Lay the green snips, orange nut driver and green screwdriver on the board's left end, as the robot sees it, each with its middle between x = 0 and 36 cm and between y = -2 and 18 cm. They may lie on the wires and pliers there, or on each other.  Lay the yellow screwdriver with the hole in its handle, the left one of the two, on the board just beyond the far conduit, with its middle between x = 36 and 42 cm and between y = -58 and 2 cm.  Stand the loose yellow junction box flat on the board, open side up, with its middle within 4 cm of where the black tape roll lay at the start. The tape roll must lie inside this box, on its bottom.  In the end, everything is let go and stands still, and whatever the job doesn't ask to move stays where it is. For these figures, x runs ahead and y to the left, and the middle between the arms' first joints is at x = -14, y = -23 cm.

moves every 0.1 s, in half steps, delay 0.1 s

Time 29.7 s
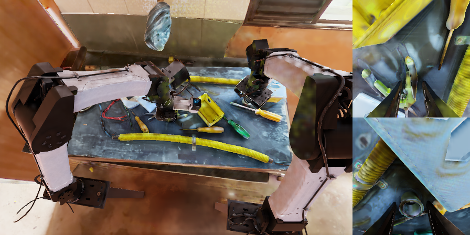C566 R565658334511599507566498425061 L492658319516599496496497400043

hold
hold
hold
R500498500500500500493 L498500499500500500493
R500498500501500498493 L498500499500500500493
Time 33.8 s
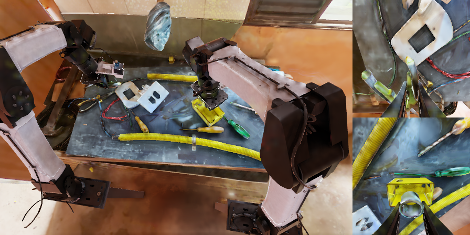C566 R526643324512599506557498418042 L427648350516599495495496400021

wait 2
R500514500502502501490 L502508501
R498530499501504503490 L502518501
R498548499 L502528501
R501562496 L501536498
R499562497 L501540496
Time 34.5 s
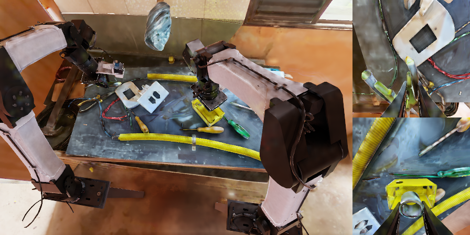C566 R526647324512599506556498417042 L427649351516599497495497400021

R498554499 L499540497
R497540501 L501536498
R497532501 L501534498
R498526499 L501530496
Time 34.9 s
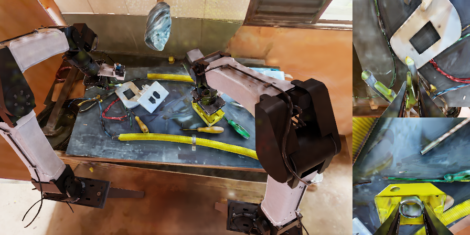C566 R526653325512599506556498417042 L427652351516599497495498400021

R501524496 L501530496
R502524494 L500530493
R503524492 L500530493
R501520491 L500528493
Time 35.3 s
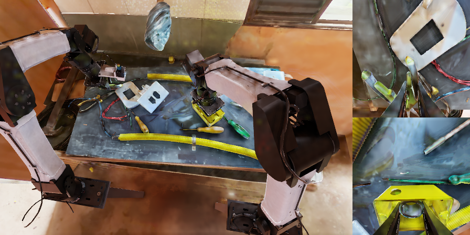C566 R525655325511599507556500417042 L427654351516599497495498400021

R501518491 L500524493
R501514491 L500522493
R502514489 L500520493
R502514489 L500520493
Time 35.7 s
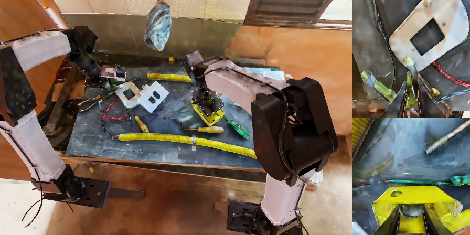C566 R525656326511599508556500417042 L427654351516599497495498400021

R502512489 L500518493
R502510489 L501512496
R501506496 L501510496
L501508496
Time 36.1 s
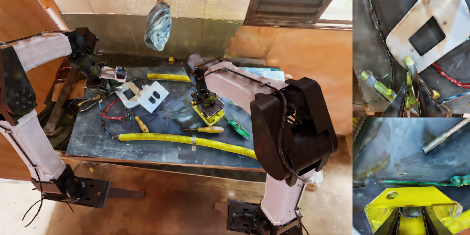C566 R526657324512599506556498417042 L427655351517598497495497400021

L499508497
L497508498
L497508498
L497506498
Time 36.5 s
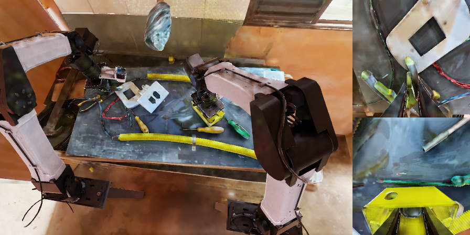C566 R526657324511599506556499417042 L427656351518598497496497400021

L497506498
L497506498
L497506498
L497506498
L497506498
R500498500499500497514 L490496500499488502490
R502498501499500497507 L484484506499476502490
R502498501 L478486514499468502490
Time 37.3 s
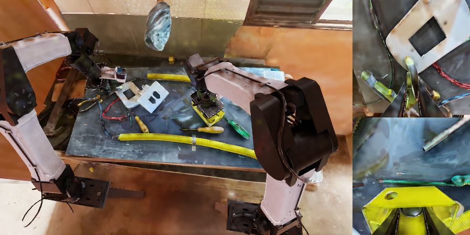C566 R526658324511599506556499417051 L427656350518598496498497400021

R502494501 L474486524501464503490
R501492503 L471490529502466504490
R501492503 L471492531503470502490
R499470504 L476494528505480503490
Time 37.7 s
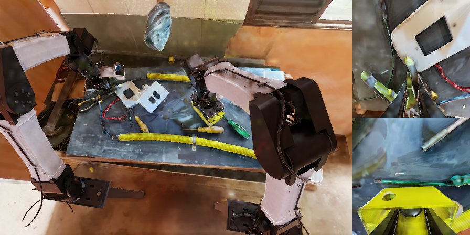C566 R526658324511599505556498417048 L425656351518598497512494401021

R501448503 L480494525505486503490
R502414501 L488488521506492502490
R506388499 L489490519506494502490
R520394492504486501500 L489490519506494502525
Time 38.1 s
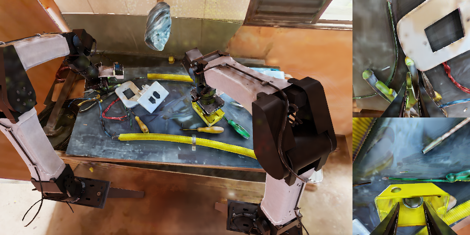C566 R525650326512599505555497417048 L423658352517598497515494401021

R536410486506472502500 L489488519504494501525
R555444479507450500500 L490486518504496501518
R568472481508432498500 L493484514504496501500
R574494487510420500500 L493484514504496501500
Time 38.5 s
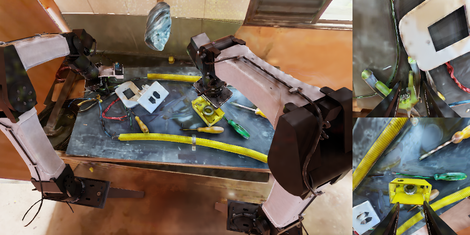C566 R531640323510599509568499427048 L423658353517599498516495401044

R566498499515412503500 L494484513
R560496507520406506500 L498484511
R555494511522404507500 L499488504
R553494514523402508500 L500468500
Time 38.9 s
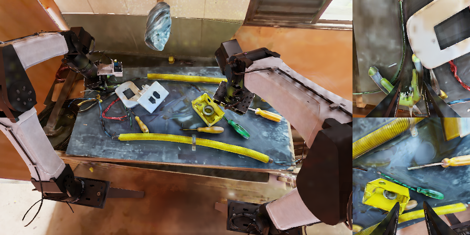C566 R544642320506599513591500458048 L422657355517599500517497402044

R551494513525400510500 L501448496
R551496510525398510500 L494408491502494497500
R549496509525396510500 L486376481503488495500
R547494510526396508500 L469358460508464491500
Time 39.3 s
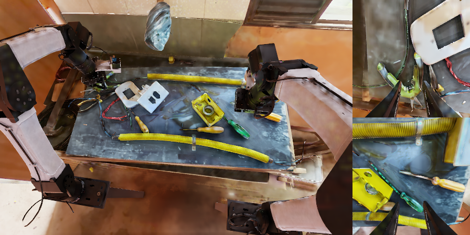C566 R556644319496598518600505498048 L421650355516599499520496402044

R543494508526396508500 L458350448515444486500
R544494503526396508500 L452358431516430480500
R545496501525396510500 L451374426514424476500
R544502499522396510500 L453386427512424475500
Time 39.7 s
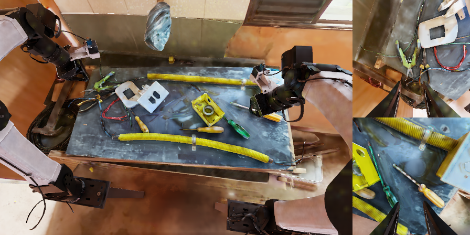C566 R567644319485597522592505540048 L410626348518597516550505414044

R544504499522394510500 L456392429512424472500
R542502499522396510500 L458392430514424473500
R541498496524400511500 L458392430515424471500
R528496495519414511500 L467404439514432476500
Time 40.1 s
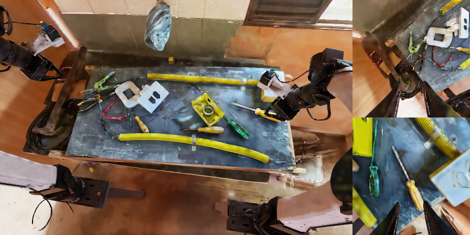C566 R578646319475595518566503575048 L399609338518593531581504442044

R516496491517428511500 L474416449513442477500
R496494492514450512500 L488434468512458482500
R487492494509468511500 L496448478510470485500
R483492496507482512500 L503464488510484490500
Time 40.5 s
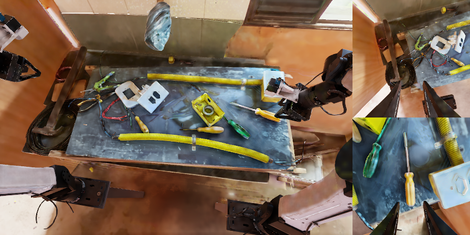C566 R582647318470594514543500590048 L394600331515591539594499466044

R486492500507490512500 L509474494507494493500
R487492501507494512500 L511478498509500497500
R487494501505496511500 L512478501509502497500
R490494500503498509500 L511478502511502498500
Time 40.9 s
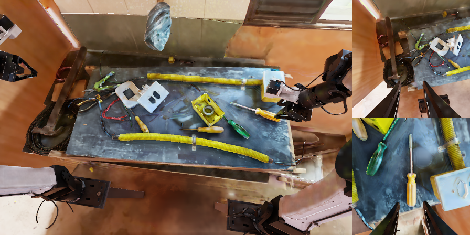C566 R581646317468594514540499592048 L393599330515591538595496470044

R492496502503500507500 L511478502511502498500
R494498501 L509480501510502500500
L505486503507502500500
L502492504
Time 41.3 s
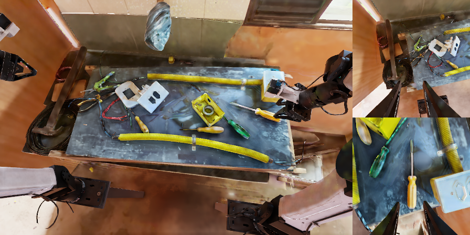C566 R580645318464592516539499592048 L395597330517590541595496469044

L500498507
L499502504
L499502504
L498502503
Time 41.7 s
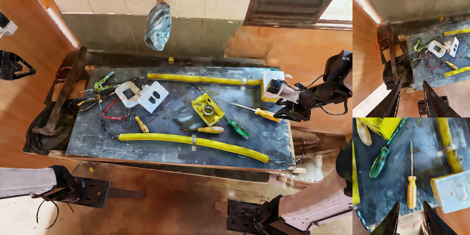C566 R580645318464592516539499592048 L395596330517589542595497469044

L499504502
L499504502
hold
L500504500
L500504500
hold
L498504499
L497504501
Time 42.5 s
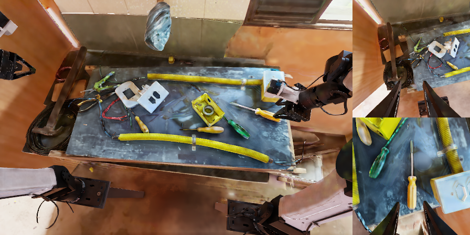C566 R580646318464592516539499592048 L395596330517589543595497469044

L498504499
R495518504498502499500
R489538509498504499500
R489552509
R489560512501504498500
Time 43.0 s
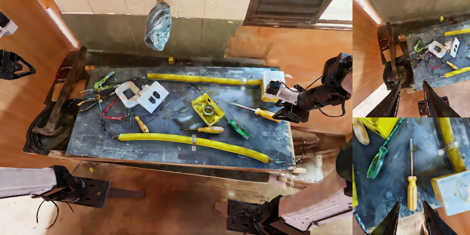C566 R579649317464592516541500591048 L395596330517589542595497469044

R492552512
R495542514
R497530515
R497524512
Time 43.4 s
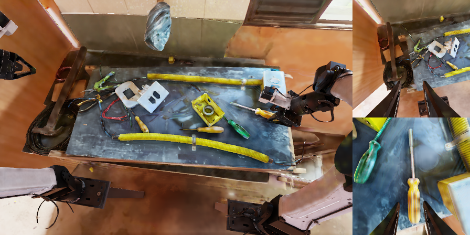C566 R579656318465592517543499590048 L395596330517589542595497469044

R494522508
R494522506
R492518504
R492514502
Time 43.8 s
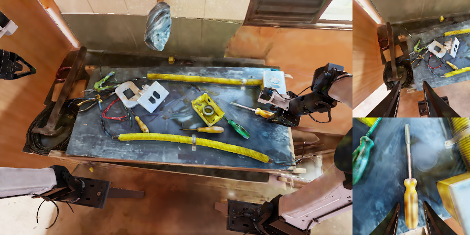C566 R579658319465592518543498590048 L395596330517589542595497469044

R493510503
R492510502
R492510502
R492508502
R493508500
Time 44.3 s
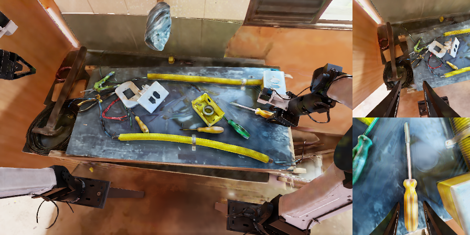C566 R579659319465592518543499590048 L395596330517589542595497469045

R497504501
hold
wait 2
R500500500500500500493
R500498500500500500493
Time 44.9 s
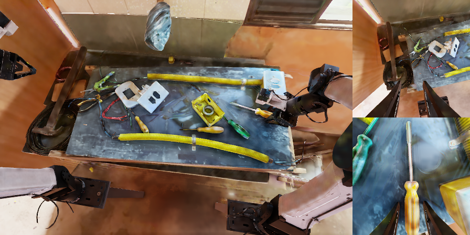C566 R578659319465592517542499591045 L395596330517589542595497469045

R500498500500500500486
R500500500500500500486
R500498500500500500486
R500498500500500500486
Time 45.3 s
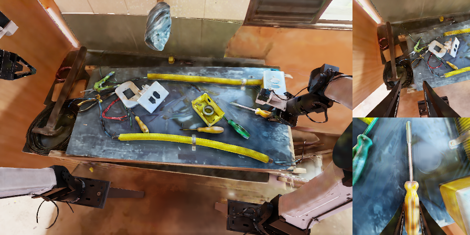C566 R578659319465592517542499591026 L395596330517589542595497469045

R500498500500500500486
R500498500500500500493
R500500500500500500493
R500476500500500500493
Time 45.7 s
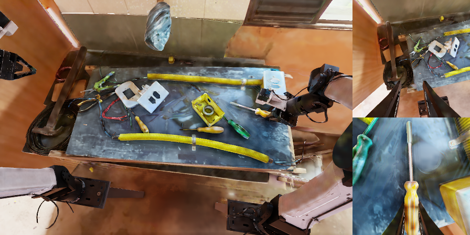C566 R578659319465592517542499591026 L395596330517589542595497469045

R500454500
R481414499
R462378499
R410388490504498501490
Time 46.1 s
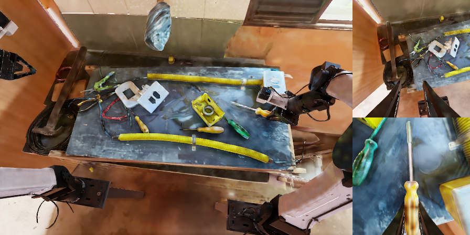C566 R577655318465593515542501591026 L395596330517589542595497469045

R368416478
R337458467501500503490
R331488460497502505490
R341494474501508503490
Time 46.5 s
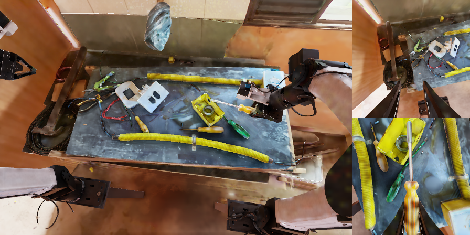C566 R551644313464593511534502594026 L395596330517589542595497469045

R348490489506512502490
R346484495511514502490
R344482498512514503490
R343482500511514505490
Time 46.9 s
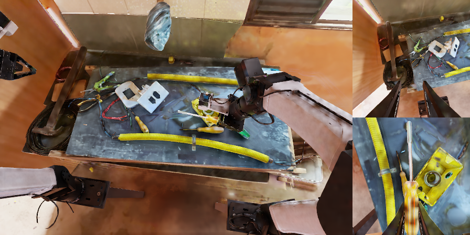C566 R527645307465593508531504595026 L395596330517589542595497469045

R342484502513516506490
R340484505510516507490
R334484510512516508490
R327480516512514508490
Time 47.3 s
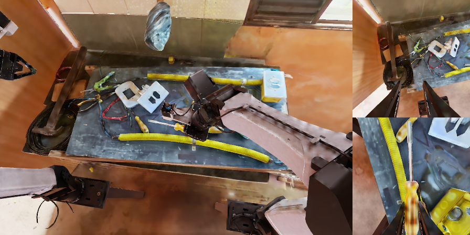C566 R501646301466594507530504595026 L395596330517589542595497469045

R327478513512514511490
R324478511512514511490
R326480508510512510490
R324480504509510511490
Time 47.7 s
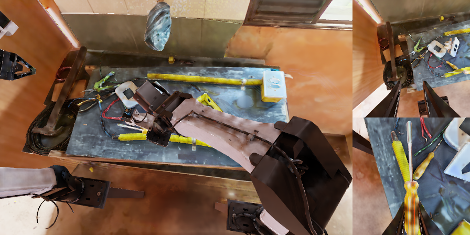C566 R470647298466593509529502596026 L395596330517589542595497469045

R326480500508510510490
R332482495506510509490
R333482493506508506490
R361500495504508505490
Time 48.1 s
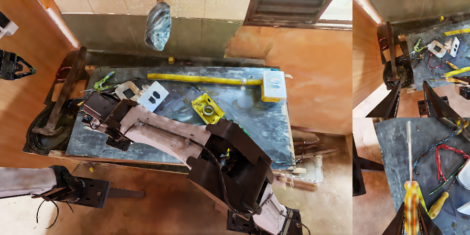C566 R444647295463592511529501596026 L395596330517589542595497469045

R387516496503506502490
R437534501502508501490
R466540508503508499490
R484530513503506502490
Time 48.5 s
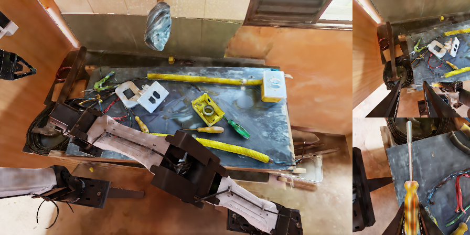C566 R427653292464593510530501595026 L395597330517589542595497469045

R483518518506504506490
R480506518508504510490
R480504518508502510490
R482506517506502509490
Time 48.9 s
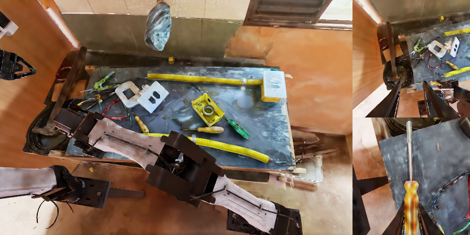C566 R427657292466593510531501595026 L395597330517589542595497469045

R482504517506502509490
R483504515506502509490
R484502513506502509490
R484500513506502509490
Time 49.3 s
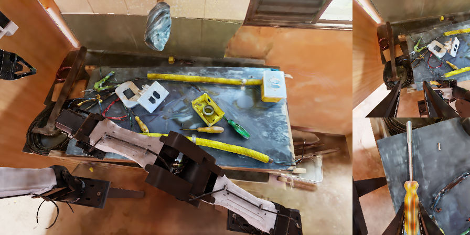C566 R427658292465593511531501595026 L395597330517589542595497469045

R483494515506502509490
R483492515506502509490
R483492515506502509490
R485494512504502508490
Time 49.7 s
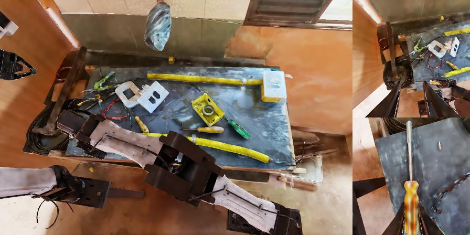C566 R426658293464593512531500595026 L395597330517589542595497469045

R490496510504502505490
R496498507
hold
hold
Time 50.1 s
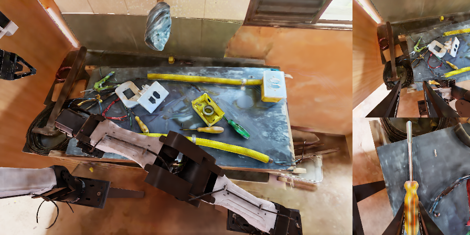C566 R425657294462591514532499595026 L395597330517589542595497469045

hold
hold
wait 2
R503502499498500499518
R503500499498500499518
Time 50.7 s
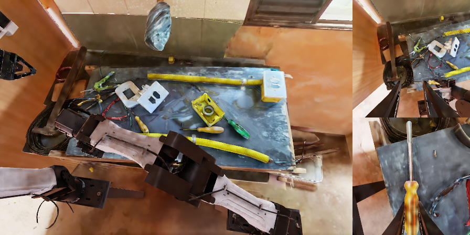C566 R424657294462591514532499595029 L395597330517589542595497469045

R501500498498500499513
hold
R501476498
R503454499
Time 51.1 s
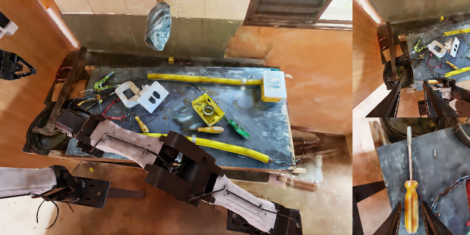C566 R425658294462592513532499595042 L395597330517589542595497469045

R525420502500502500500
R550394505500506500500
R608410505498512499500
R648418513500518500500
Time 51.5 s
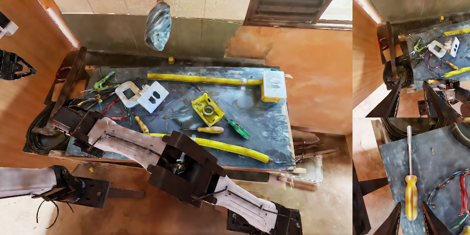C566 R431652293466593512533500594042 L395597330517589542595497469045

R670436521502524504500
R658450530506524509500
R650462529507524512500
R646468527507522512500
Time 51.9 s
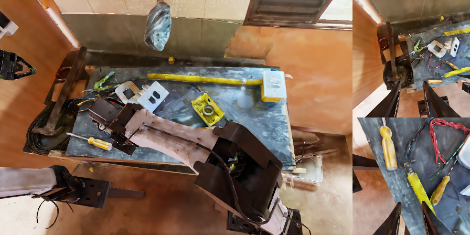C566 R462649295473595513546501589042 L395597330517589542595497469045

R646466527508520510500
R649466526508520510500
R650470522507518507500
R653474517506516506500
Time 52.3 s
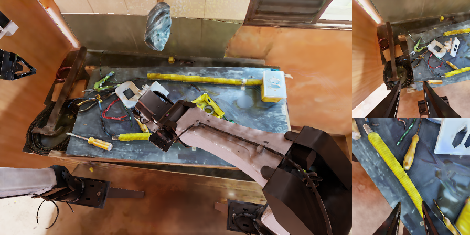C566 R487648298475595517558500581042 L395597330517589542595497469045

R655478513504514505500
R657482510502512504500
R658486506502510501500
R659490501500508500500
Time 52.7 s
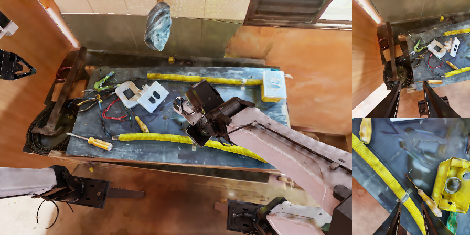C566 R515647302478595522570500571042 L395597330517589542595497469045

R653492495500506500500
R649492494500504500500
R618492490500498500500
R587492489500494500500
